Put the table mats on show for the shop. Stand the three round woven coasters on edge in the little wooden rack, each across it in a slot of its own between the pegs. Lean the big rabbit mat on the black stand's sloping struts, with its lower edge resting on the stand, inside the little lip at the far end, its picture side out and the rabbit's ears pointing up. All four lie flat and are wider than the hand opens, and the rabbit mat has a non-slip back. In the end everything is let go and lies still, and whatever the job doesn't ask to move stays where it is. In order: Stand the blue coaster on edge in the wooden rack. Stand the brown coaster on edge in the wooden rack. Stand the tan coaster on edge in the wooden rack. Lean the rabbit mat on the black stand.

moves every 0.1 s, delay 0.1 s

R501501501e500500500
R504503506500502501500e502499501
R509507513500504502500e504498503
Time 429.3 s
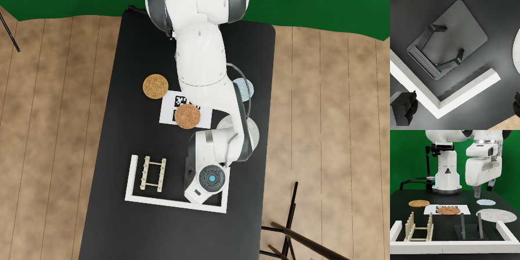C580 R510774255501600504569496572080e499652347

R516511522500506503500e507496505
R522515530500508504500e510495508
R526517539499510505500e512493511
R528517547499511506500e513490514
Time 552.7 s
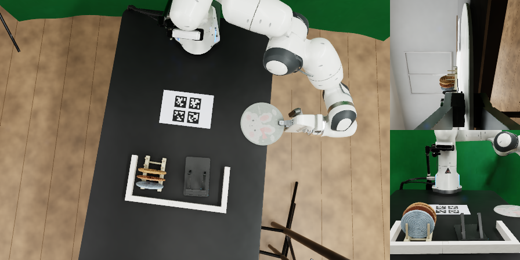C580 R583809309400502507502600500002e571732360

R495445496505491496498
R492433495507485494499
R486425496510481492499
R481422500512479491499
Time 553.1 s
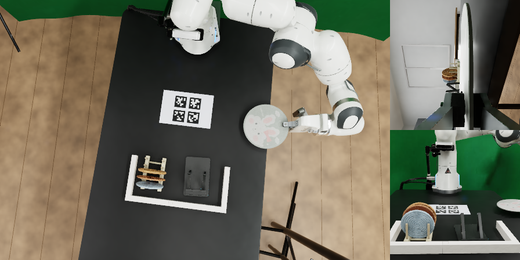C580 R584801306400505501505600502002e573721361

R469430497513478491498
R459440492514477490499
R451456488513479491499
R447469485513481492498
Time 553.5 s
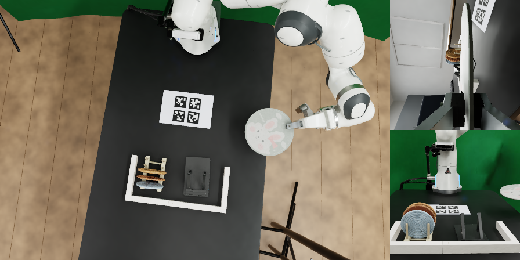C580 R581779300403516480513598516002e569688365

R448477484512483492499
R450481481511484492499
R453481480511484492498
R456480480511484492498
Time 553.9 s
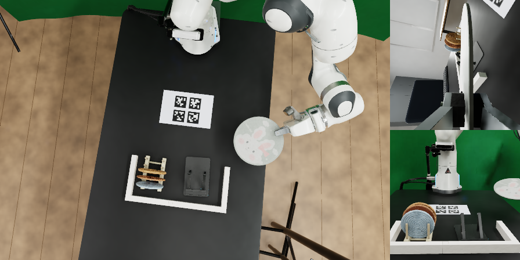C580 R569773293408524469515595527002e560672365

R457479480511484492498
R458479481511484491499
R459479482511484491499
R459480483511483490498
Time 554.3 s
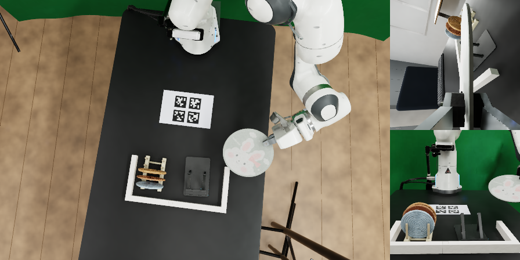C580 R556768282416533458516590539002e548660364

R459480484511483490498
R461482487510484491499
R459486491510483490499
R458490493510481489498
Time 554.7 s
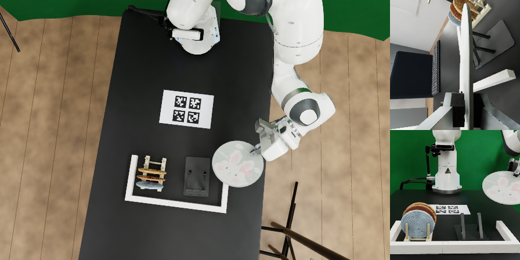C580 R545763273425543450516585550002e536651364

R466494500508484490498
R464496503509483489499
R463498505509481488499
R472499507507484490499
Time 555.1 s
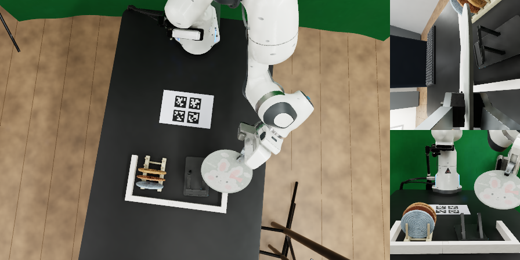C580 R533762268438553443514580559002e525646365

R467499508508484490498
R466499507508482489499
R475499507506484490498
R470499507507484489499
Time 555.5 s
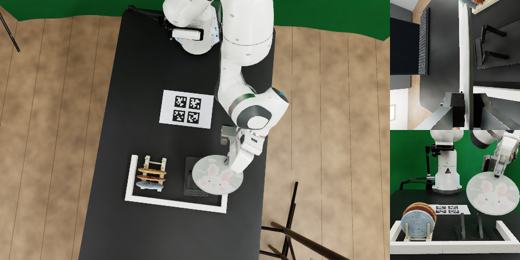C580 R522763266452562438510574566002e516643366

R469500506507484489498
R478500507506487490498
R477502506504490491498
R482503503503492492498
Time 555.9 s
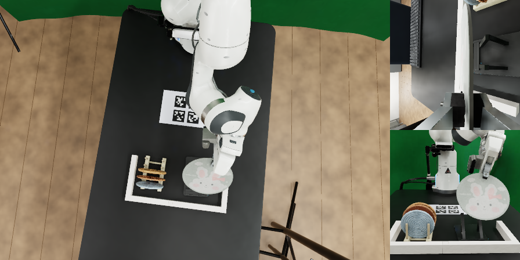C580 R512764265466569437505569572002e510642365

R486505502502493493499
R488509501502496494498
R490512501502498496498
R493514501502499497498
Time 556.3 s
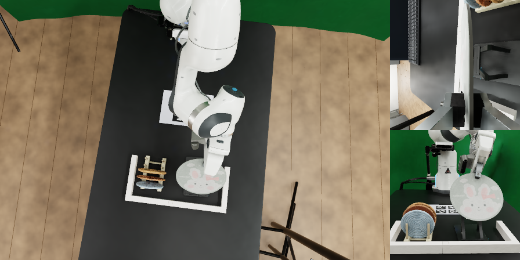C580 R505764265473571435504568573002e508643364

R497514501502499497498
R498513501502499497498
R501511501502499497498
R500510502501499496499
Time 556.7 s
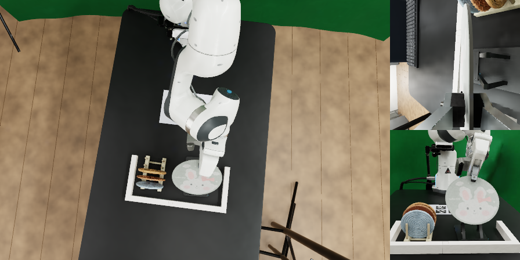C580 R502766264472571435503568573002e509644361

R500510502501499496499
R500509503502499496498
R501508503502499497498
R503506503502499497499
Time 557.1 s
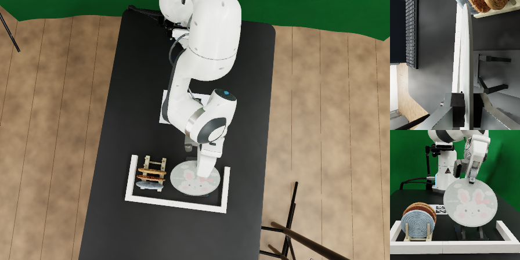C580 R500768264473571435503568573002e509645359

R505505504502499496499
R506505504502499496498
R506505505502499496498
R505505504501499497498
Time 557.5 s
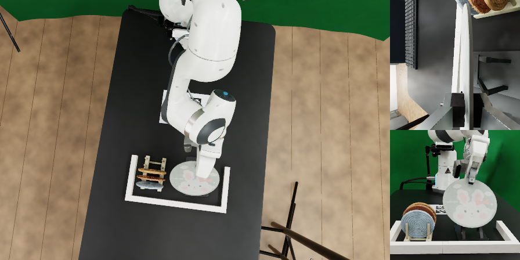C580 R500768264473571435504568574002e509645359

R504504504
R503503502
R502501501
R501500501
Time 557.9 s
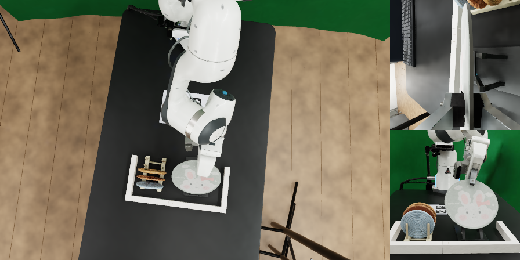C580 R501769265475573436505567574002e509645358

hold
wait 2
R500503500
R500507500
R500514501499500500499
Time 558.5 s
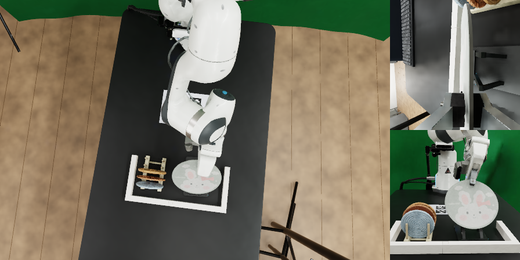C580 R502770265476573436505567574002e509645358

R499519501
R499517500498501501498
R499517498
R500515498497500501499
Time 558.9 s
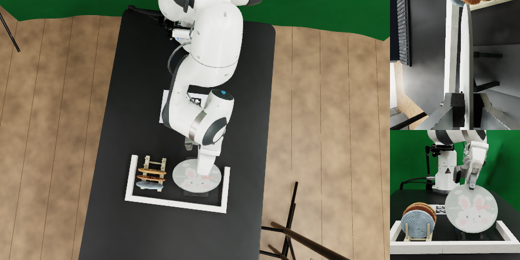C580 R502774266476573436505567574002e510647356

R500512498497500501499
R499511498
R498510498
R498509498497500501499
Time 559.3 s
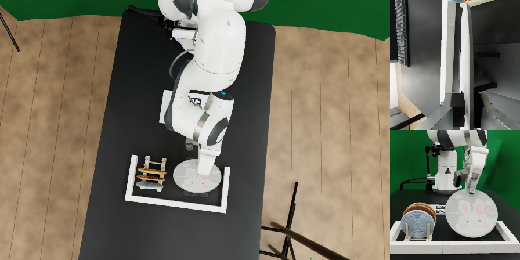C580 R502778266476572435505568573002e511648353

R498507498497500501498
R499506498
R499505498
R499503498
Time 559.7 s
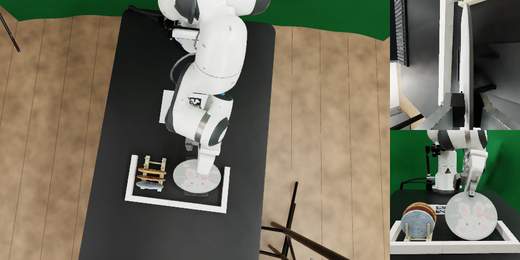C580 R502780266476571434505569572002e512650352

R499501498
R499501499
hold
hold
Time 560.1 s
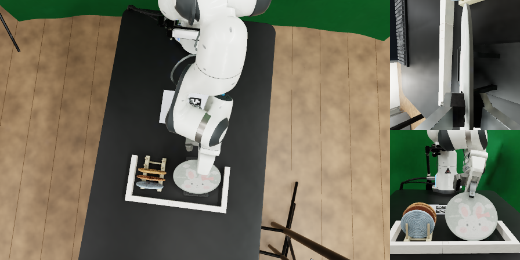C580 R502781265476571433505569572002e512650351

hold
R499500500499501500523
R499500501499501500522
R500499501500500500514
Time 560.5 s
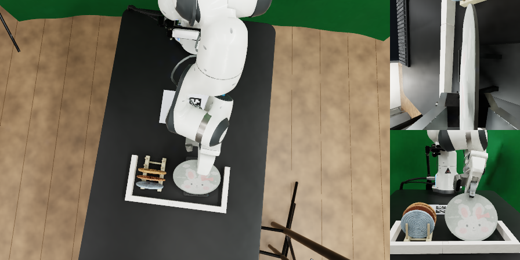C580 R502781265476570433504570571016e512650351

hold
R500500502
R500500502
R501497504
R501495507
R504488513
R506481519
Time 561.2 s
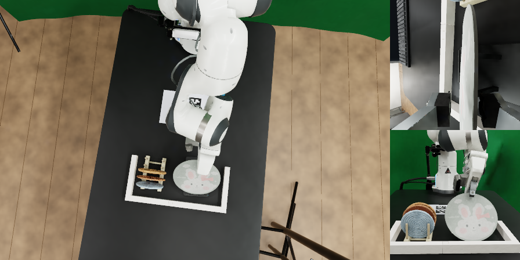C580 R501781265475570433505570571023e512650352

R510468526
R513457532
R514447537499500500537
R514442542499500500537
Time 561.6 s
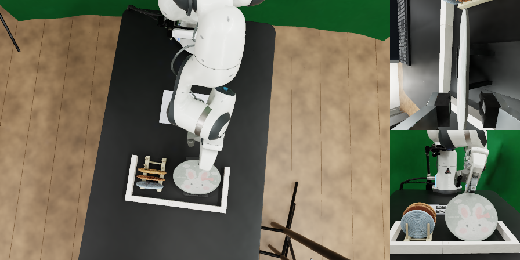C580 R504776270475570433504569572030e510646357

R511448538499500499523
R508457533
R504472524
R502484515
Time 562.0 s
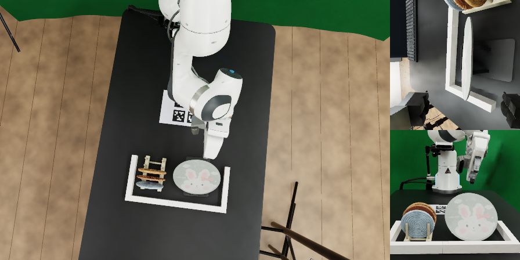C580 R507763278476570433504570571060e501639372

R502492509
R502496505
R502496503
R502496502
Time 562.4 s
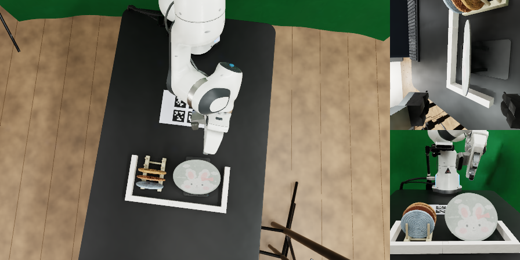C580 R507761281476570433505570571060e498638377

R502496502
R501496502
R501496502
R500497502
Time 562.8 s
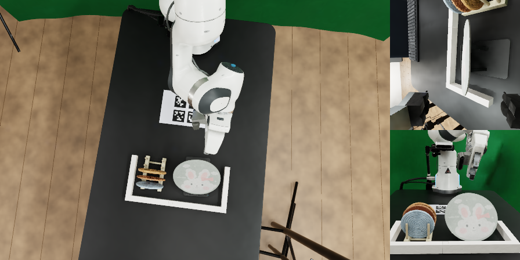C580 R507761281475570433504570571060e498637377

R500498501
hold
hold
hold
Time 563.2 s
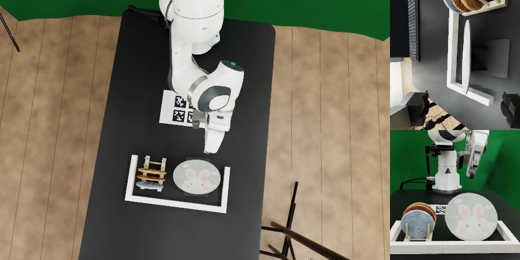C580 R507760281476570433505570571060e497637379

hold
hold
hold
hold
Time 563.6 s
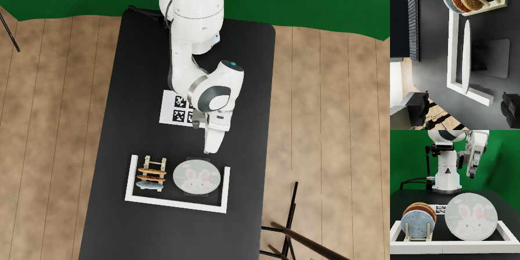C580 R507760281476570433505570571060e497637379

hold
hold
hold
hold
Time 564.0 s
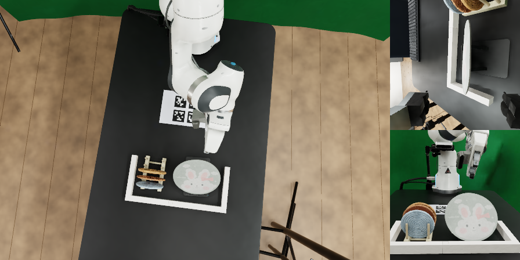C580 R507760281476570433505570571060e497637379

hold
hold
hold
hold
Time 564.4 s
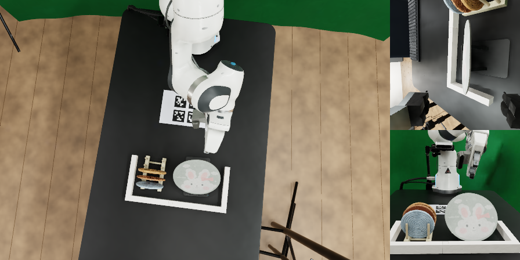C580 R507760281476570433505570571060e497637379

done
